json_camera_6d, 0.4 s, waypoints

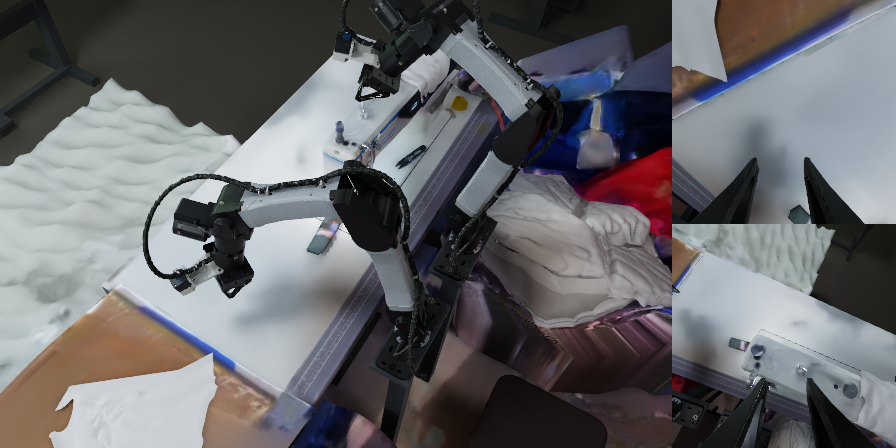R 53 -276 1175, -54 34 77, 15 -86 49, 42. L -223 122 1171, -19 63 76, -51 -72 47, 47. Camera 1097, 0 -61 -79
{"right": {"position": [0.053, -0.276, 1.175], "rotation": [-0.825, -0.387, -0.412, 0.154, -0.855, 0.495], "gripper": 0.042}, "left": {"position": [-0.223, 0.122, 1.171], "rotation": [-0.838, 0.298, -0.457, -0.512, -0.719, 0.470], "gripper": 0.047}}

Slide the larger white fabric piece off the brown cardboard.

{"right": {"position": [0.053, -0.275, 1.175], "rotation": [-0.826, -0.388, -0.410, 0.154, -0.854, 0.497], "gripper": 0.042}, "left": {"position": [-0.360, 0.226, 1.094], "rotation": [-0.906, -0.093, -0.413, -0.191, -0.782, 0.594], "gripper": 0.048}}
